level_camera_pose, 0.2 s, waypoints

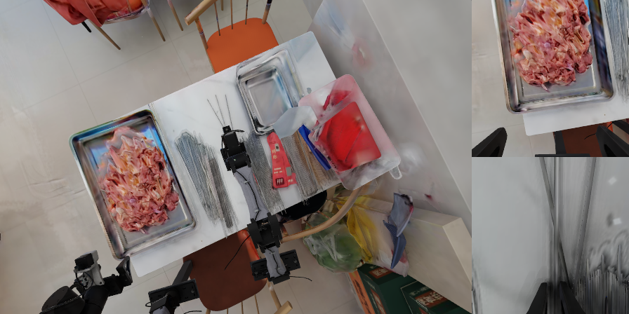R -12 1017 92, -10 95 28, 95 1 31, 13. L -381 717 -294, -11 90 43, 96 -1 26, 92. Camera 1031, 0 100 5, 100 0 0
R497754273490595528595501531013 L405679176489590543596499526092

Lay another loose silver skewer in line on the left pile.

R497755273491595528595500532014
